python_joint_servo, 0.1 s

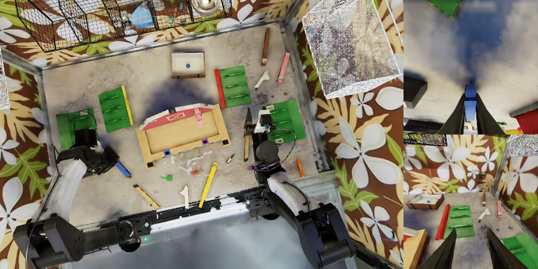R joints 8 78 11 55 18 2, 351 -302 136, 97 -17 -20, -16 -99 4, 50. L joints 1 105 62 -54 4 -30, 281 299 18, -12 -6 -99, 51 -86 -1, 17. Camera 248 -70 867, 8 -2 -100, -21 -98 0
right.servo_j([0.133, 1.353, 0.197, 0.962, 0.308, 0.031])
right.gripper.move(0.050)
left.servo_j([0.017, 1.837, 1.086, -0.939, 0.063, -0.527])
left.gripper.move(0.017)

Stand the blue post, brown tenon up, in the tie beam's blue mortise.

right.servo_j([0.201, 1.168, 0.279, 0.631, 0.284, 0.104])
right.gripper.move(0.046)
left.servo_j([0.016, 1.838, 1.088, -0.940, 0.063, -0.528])
left.gripper.move(0.000)
